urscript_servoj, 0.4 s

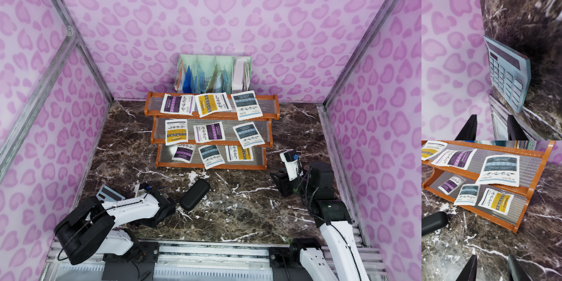R joints 4 44 39 -34 -25 -9, 250 -217 203, 67 47 -58, 49 -86 -14, 34. L joints -45 80 28 -78 -53 -48, 134 360 94, 27 85 -46, -14 -44 -89, 32. Camera -97 1 973, 52 2 -85, 4 -100 -1
servoj([0.0770, 0.7605, 0.6808, -0.5952, -0.4381, -0.1639]) # right
rq_move(158) # right
servoj([-0.7886, 1.3948, 0.4848, -1.3657, -0.9280, -0.8347]) # left
rq_move(165) # left

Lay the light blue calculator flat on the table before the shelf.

servoj([-0.7413, 1.4720, 0.4089, -1.1703, -0.9478, -0.7876]) # left
